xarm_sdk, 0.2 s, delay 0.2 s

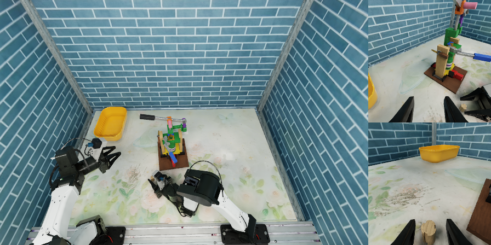R 248 104 29, 67 73 -15, 73 -68 1, 41. L 288 246 225, 68 -68 -27, -70 -71 1, 40. Camera -126 -45 914, 64 -1 -77, -2 -100 0
right.set_servo_cartesian([248.1, 104.2, 29.5, 177.5, -81.4, 49.8])
right.set_gripper_position(384)
left.set_servo_cartesian([287.9, 245.8, 225.1, 177.0, -74.5, -41.8])
left.set_gripper_position(369)

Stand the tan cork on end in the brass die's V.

right.set_servo_cartesian([247.1, 105.5, 31.0, 178.8, -81.8, 49.0])
right.set_gripper_position(393)
left.set_servo_cartesian([287.7, 245.5, 225.2, 177.0, -74.5, -41.7])
left.set_gripper_position(380)
